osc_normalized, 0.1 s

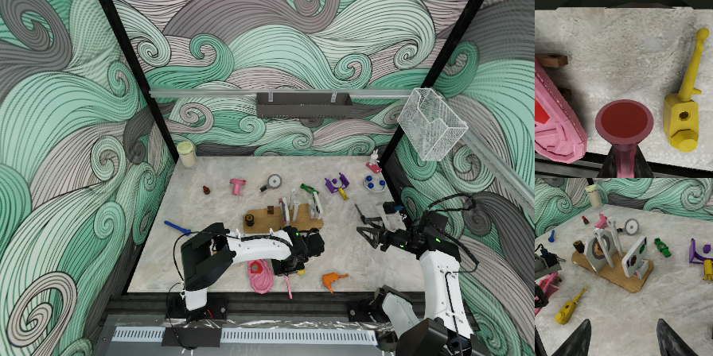R 227 -257 196, 61 68 -41, 67 -72 -19, 59. L 127 7 50, 6 4 -100, 22 -98 -3, 15. Camera -132 66 861, 65 1 -76, 1 -100 0

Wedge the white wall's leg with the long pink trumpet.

[0.009, 0.065, 0.048, 0.051, 0.104, -0.019, -0.25, 0.033, -0.008, 0.045, 0.025, -0.085, -0.072, 1.00]
